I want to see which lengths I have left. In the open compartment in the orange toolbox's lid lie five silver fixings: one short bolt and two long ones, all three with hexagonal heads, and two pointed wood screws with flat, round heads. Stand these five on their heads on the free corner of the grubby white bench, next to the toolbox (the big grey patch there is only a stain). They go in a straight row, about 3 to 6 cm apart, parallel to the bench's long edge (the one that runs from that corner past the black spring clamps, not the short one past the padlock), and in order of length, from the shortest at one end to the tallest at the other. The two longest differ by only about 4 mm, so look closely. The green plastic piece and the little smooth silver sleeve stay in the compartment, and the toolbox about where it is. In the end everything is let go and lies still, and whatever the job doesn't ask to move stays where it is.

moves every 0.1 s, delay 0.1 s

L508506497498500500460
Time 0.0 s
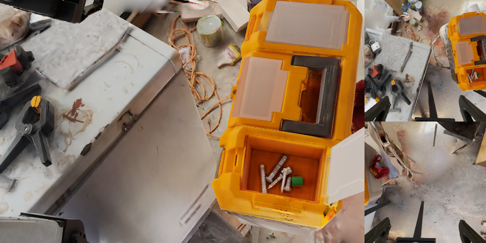C562 R616604274520588543591499459093 L452604345517587546593501463094

L516513494497500501460
L526521490494499501460
L529525489494497501468
L518516493497495501478
L517516494498493501493
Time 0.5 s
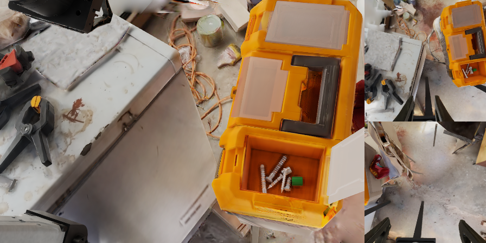C562 R616604274520588543591499459093 L461612341518591539591500458026

L519517494498493501500
L523521492497494502500
L526524491497494502500
L526526493497493502500
L527529493496493502500
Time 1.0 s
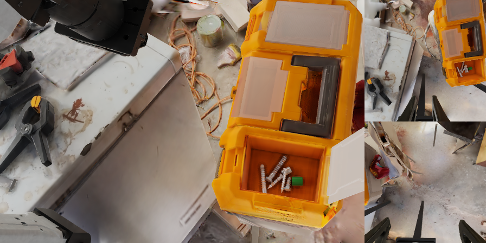C562 R616604274520588543591499459093 L472620337515593535591500460023

L517521497497493502500
L517520497498493502500
L521522495498493502500
L526528492497494503500
L518523495497494502500
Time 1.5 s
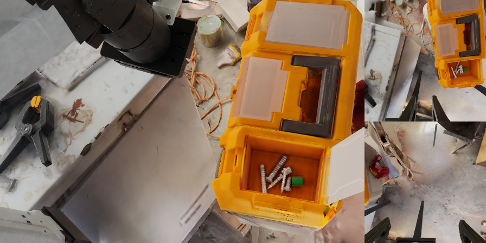C562 R616604274520588543591499459093 L482629333512594531592501462023

L517522496498493502500
L519523495498493502500
L526528492498494503500
L529534489496495503500
L527533490496493503500
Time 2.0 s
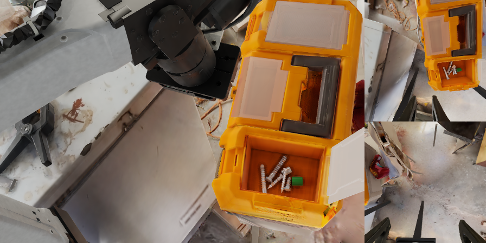C562 R616604274520588543591499459093 L493638329510596527593501464023

L526532491497493502500
L516522495498494502500
L516523495498494502500
L518525493497494502500
L523532490496494502500
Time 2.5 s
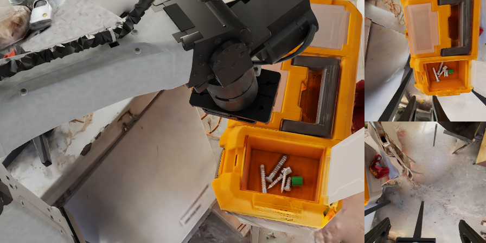C562 R616604274520588543591499459093 L503649325508597523595500467023

L525536488496495502500
L524536488496494501500
L521535488496494501500
L514527490496495501500
L508525492497496502500
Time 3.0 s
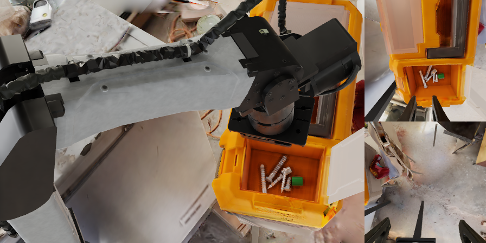C562 R616604274520588543591499459093 L514661320506598520596500471023

L504523493497496502500
L501524493497497503500
L499524492497498503500
L498521493498498503500
L498517494498498503500
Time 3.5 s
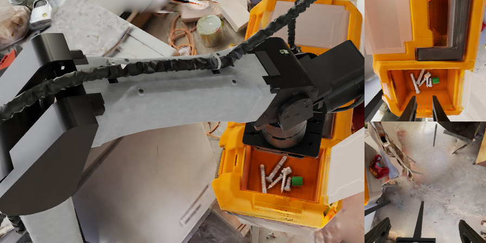C562 R616604274520588543591499459093 L517668319506598519596499473023

L498515495498499503500
L497515495498499503500
L495516494498499504500
L495516493497499504500
L495513494497499504500
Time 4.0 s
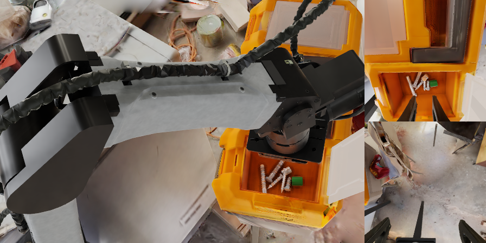C562 R616604274520588543591499459093 L519672318507598519596498474023

L494510495498499504500
L493508495498499504500
L492508495498499504500
L491508495498499504500
L491508495498499505500
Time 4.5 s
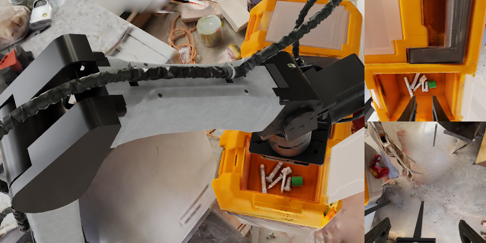C562 R616604274520588543591499459093 L519673318507598518597498474023

L493506496498499504500
L494504497498499503500
L496501498
L497500499
hold
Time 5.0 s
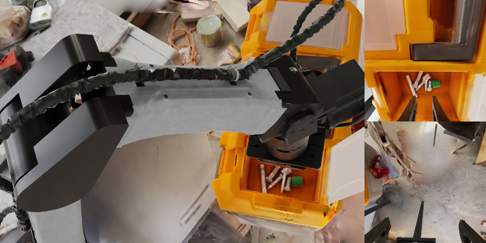C562 R616604274520588543591499459093 L517675317504599517597500475023

hold
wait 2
L501506499501501500500
L502513497
L503519497502500499500
L505520498503500499500
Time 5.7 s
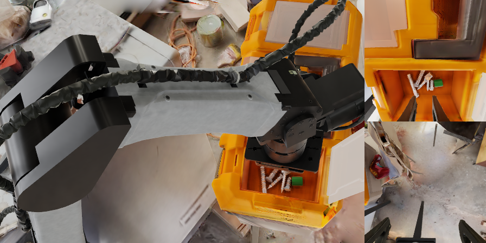C562 R616604274520588543591499459093 L516677316503599516597501475023

L506517500504500498500
L507509503504500497500
L506507505504500497500
L506507506504500498500
L504509506504500499500
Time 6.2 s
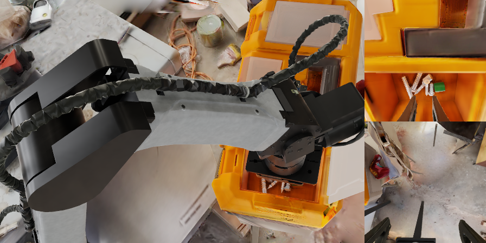C562 R616604274520588543591499459093 L517682314503599516597501474023

L503509505503500499500
L502509504503500499500
L503507504503500499500
L503506505503500499500
L503504505503500499500
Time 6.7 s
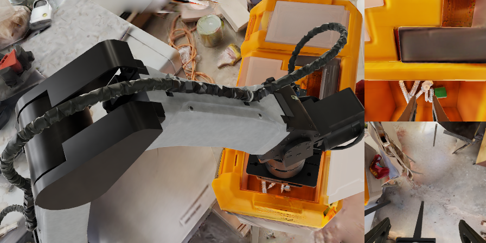C562 R616604274520588543591499459093 L517685314504599516597501474023

L503503504
L502502504
L502502504
L501501504
L501501504
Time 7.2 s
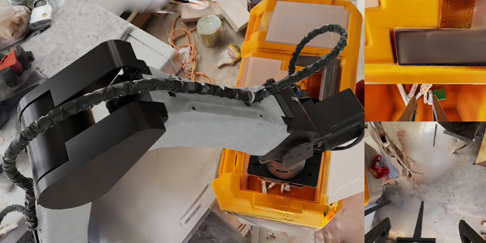C562 R616604274520588543591499459093 L517686314504598517597500474023

L501501503
L501501502
hold
hold
hold
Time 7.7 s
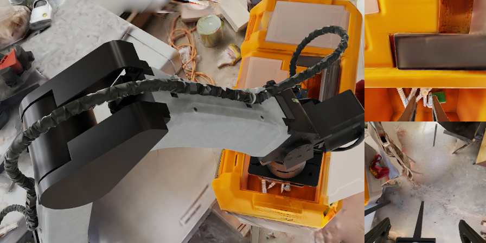C562 R616604274520588543591499459093 L518686315504598519597501474023

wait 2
L500502500
L500504500
L500507500
L500508500
L501506500
L501504500
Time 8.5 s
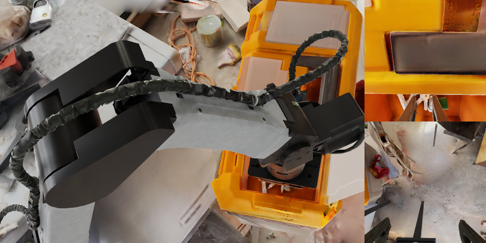C562 R616604274520588543591499459093 L517688315504598519597501474023

L501502500
hold
L501501500500500500493
L501501500500500500493
L502501500500500500490
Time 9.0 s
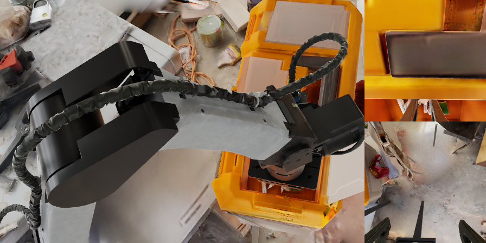C562 R616604274520588543591499459093 L517689315504598519597501474018

L502500500500500500493
L502501500500500500487
L502501500499499500489
L501501500499499500493
L501501500499499500493
